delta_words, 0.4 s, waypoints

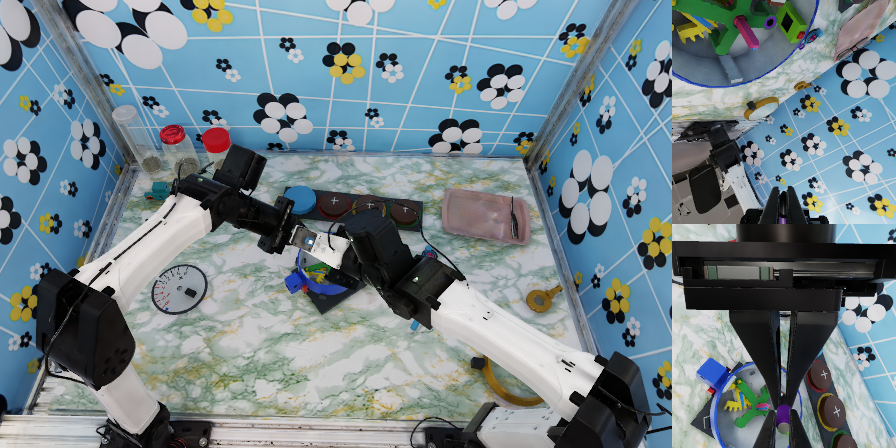R -15 645 393, -56 55 62, 38 -50 78, 9. L -37 659 413, 83 55 -5, 38 -49 78, 5. Camera 884, 1 83 56, 100 -1 0

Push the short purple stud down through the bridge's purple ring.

R right 1 tipaway 0 close 9 L up 1 tipaway 0 open 15
